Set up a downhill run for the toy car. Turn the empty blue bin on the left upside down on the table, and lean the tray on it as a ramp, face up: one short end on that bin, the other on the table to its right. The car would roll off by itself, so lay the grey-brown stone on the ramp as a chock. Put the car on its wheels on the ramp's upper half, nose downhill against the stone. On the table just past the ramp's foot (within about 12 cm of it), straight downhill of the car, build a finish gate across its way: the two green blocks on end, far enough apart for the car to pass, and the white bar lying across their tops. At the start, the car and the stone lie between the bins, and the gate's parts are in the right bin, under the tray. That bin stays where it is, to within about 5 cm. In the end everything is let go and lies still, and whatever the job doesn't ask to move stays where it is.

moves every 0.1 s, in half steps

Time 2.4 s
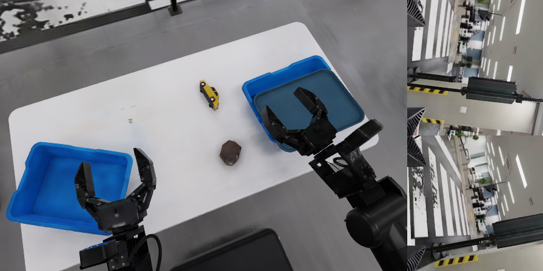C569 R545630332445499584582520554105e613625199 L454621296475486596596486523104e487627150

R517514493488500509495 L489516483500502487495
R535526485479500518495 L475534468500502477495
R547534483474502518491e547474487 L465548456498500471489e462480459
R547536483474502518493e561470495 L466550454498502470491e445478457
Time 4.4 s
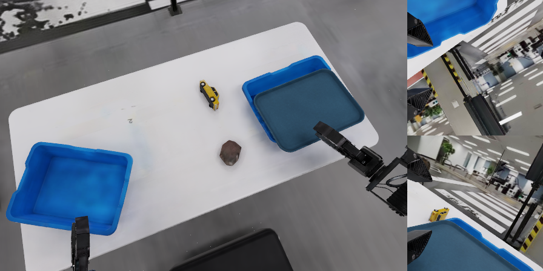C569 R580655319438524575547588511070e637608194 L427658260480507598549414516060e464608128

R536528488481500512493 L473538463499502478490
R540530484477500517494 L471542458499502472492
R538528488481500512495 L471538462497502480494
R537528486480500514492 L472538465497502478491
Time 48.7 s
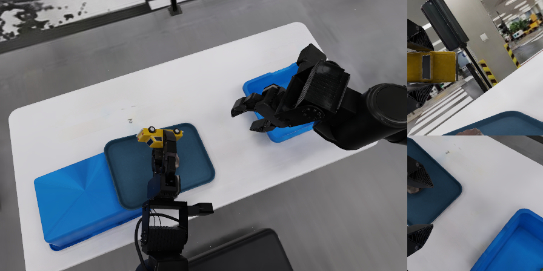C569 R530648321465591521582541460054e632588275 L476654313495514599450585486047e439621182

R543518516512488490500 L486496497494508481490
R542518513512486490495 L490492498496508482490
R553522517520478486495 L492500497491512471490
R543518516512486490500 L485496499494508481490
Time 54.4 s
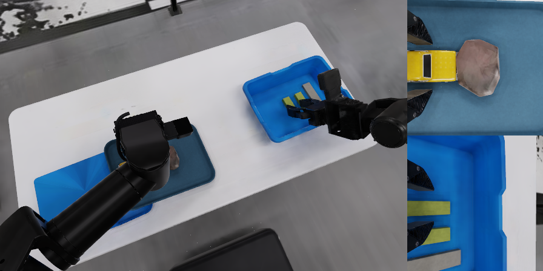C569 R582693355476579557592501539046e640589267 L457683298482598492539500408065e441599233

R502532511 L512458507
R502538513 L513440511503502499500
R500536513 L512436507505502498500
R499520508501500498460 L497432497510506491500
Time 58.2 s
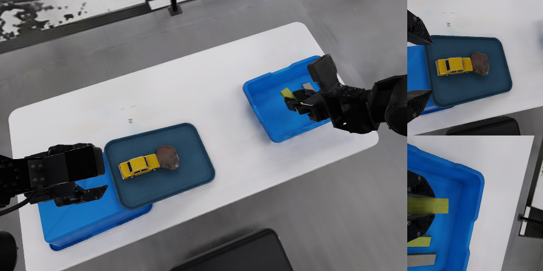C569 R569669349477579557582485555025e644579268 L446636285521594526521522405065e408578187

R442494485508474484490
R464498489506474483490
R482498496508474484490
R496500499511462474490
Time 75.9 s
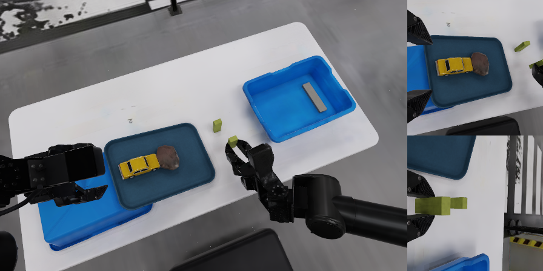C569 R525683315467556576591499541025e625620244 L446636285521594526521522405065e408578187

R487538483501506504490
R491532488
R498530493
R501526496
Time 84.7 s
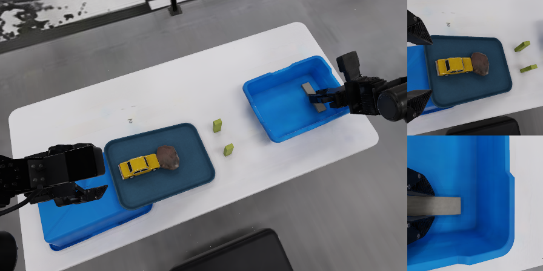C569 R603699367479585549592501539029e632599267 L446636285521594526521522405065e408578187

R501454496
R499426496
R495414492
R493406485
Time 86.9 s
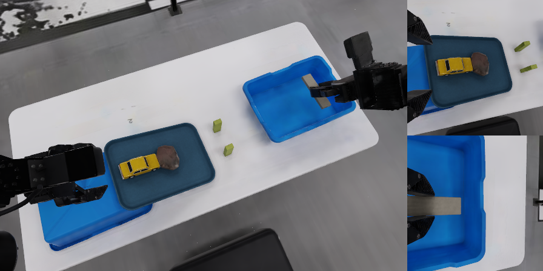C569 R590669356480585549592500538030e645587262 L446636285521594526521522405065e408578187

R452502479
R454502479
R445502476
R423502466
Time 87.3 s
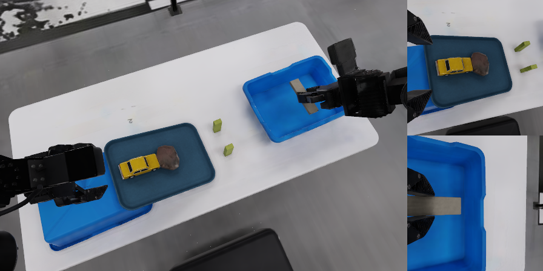C569 R579669352480585549592500538030e642591262 L446636285521594526521522405065e408578187

R451502478
R451502478
R443502475
R423502466
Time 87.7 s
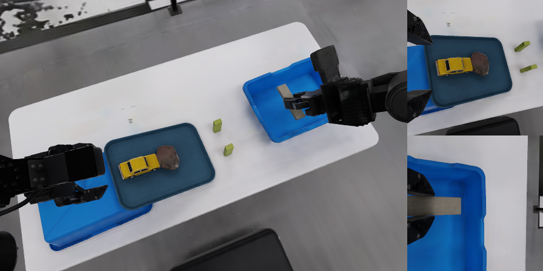C569 R569670347480585549592500538030e639596263 L446636285521594526521522405065e408578187

R451502478
R451500478e475532498
R443500475e468538499
R425502467
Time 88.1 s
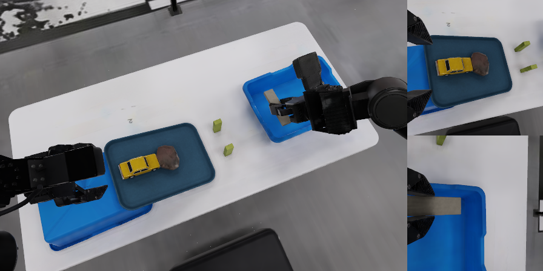C569 R558670342480585549592500538030e633602263 L446636285521594526521522405065e408578187

R452502479
R451502478
R442500477
R423502466
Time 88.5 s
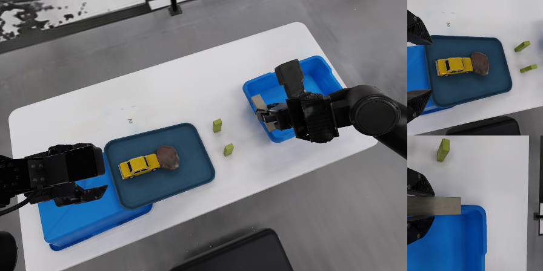C569 R547670338480585549592500538030e627607263 L446636285521594526521522405065e408578187

R451500478
R451504478
R440506476
R435508473
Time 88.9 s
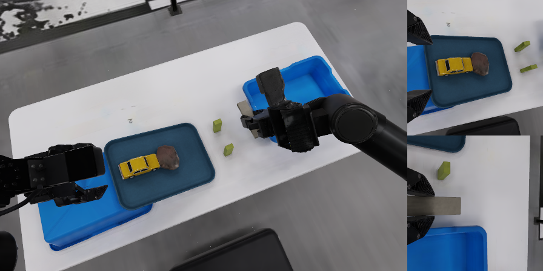C569 R536670333479585549592500539030e620612264 L446636285521594526521522405065e408578187

R439512476
R436516477
R445516476
R455516484
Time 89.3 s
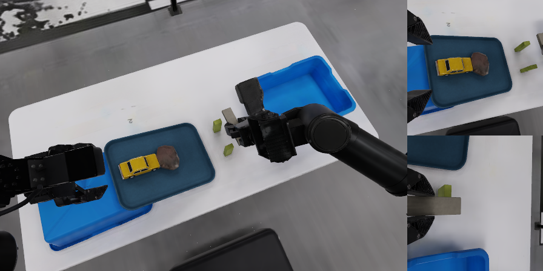C569 R526673329479585549592500539030e612616264 L446636285521594526521522405065e408578187

R460516488
R459516483
R472512488
R485516495
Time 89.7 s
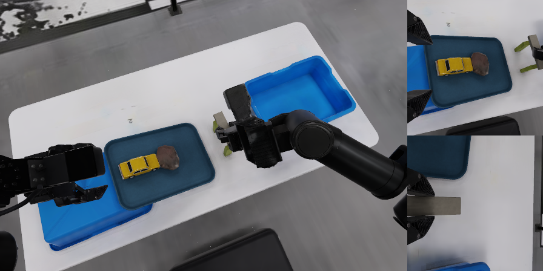C569 R520676326479585549592500539030e607618263 L446636285521594526521522405065e408578187

R492520497
R494520498
R493518495
R493514495e491510490
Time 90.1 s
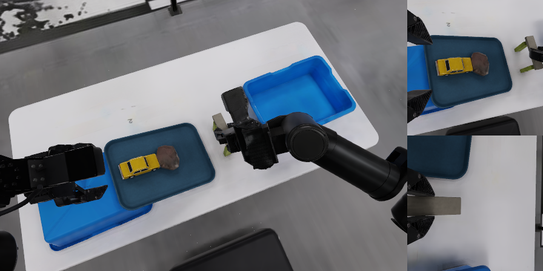C569 R519679327479585549592500539030e606619263 L446636285521594526521522405065e408578187

R496514494e493510489
R498516495
R499516497
R497510497500500500522
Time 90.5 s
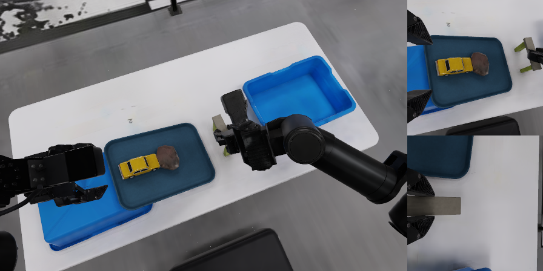C569 R519681326479585549592500539030e606620261 L446636285521594526521522405065e408578187

R497506497500500500522
R497504497500500500519
R497504497499500502508
R497502497
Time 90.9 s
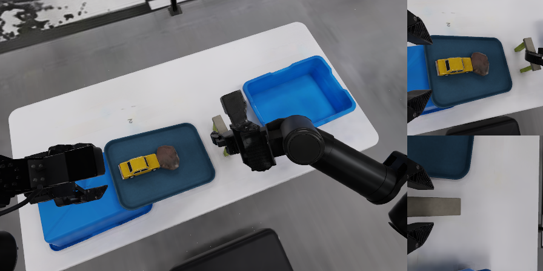C569 R518682326479585549592500539049e606620261 L446636285521594526521522405065e408578187

hold
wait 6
R503484491
R507466479
R515454476
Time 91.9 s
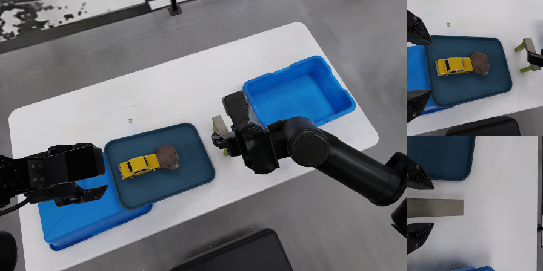C569 R519677323479585549592501539050e608620260 L446636285521594526521522405065e408578187

R519450477504500501500
R528442480510500502500
R536436477513498505500
R542432479515498505500
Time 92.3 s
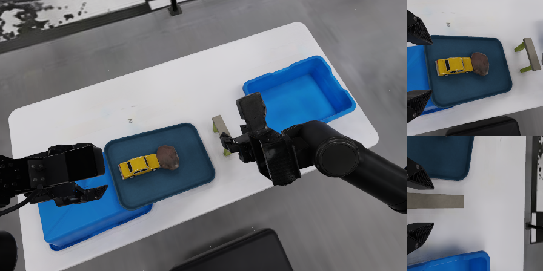C569 R526665319477580555592500539050e616618257 L446636285521594526521522405065e408578187

R545432480515500505500
R537442481513500505500
R531454484511500504500
R518476492508500503500
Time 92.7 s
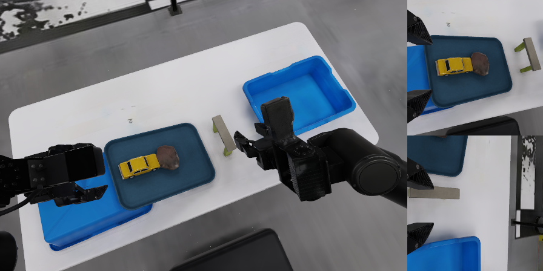C569 R532655316475575562592499539050e626615253 L446636285521594526521522405065e408578187

R507492498
hold
hold
hold
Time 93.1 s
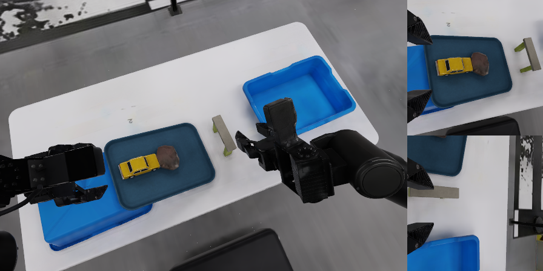C569 R533654316474574562592499539050e627615252 L446636285521594526521522405065e408578187

hold
hold
hold
hold
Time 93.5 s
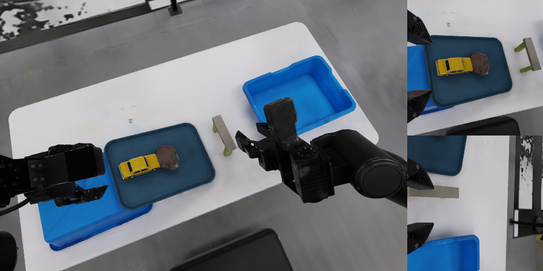C569 R533654316474574562592499539050e627615252 L446636285521594526521522405065e408578187

hold
hold
hold
hold
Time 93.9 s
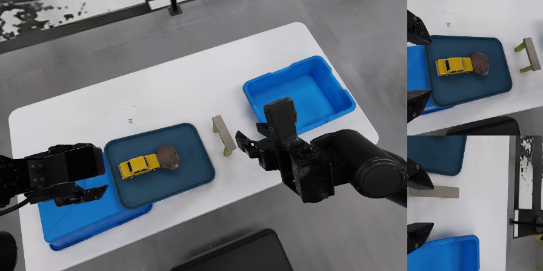C569 R533654316474574562592499539050e627615252 L446636285521594526521522405065e408578187

done
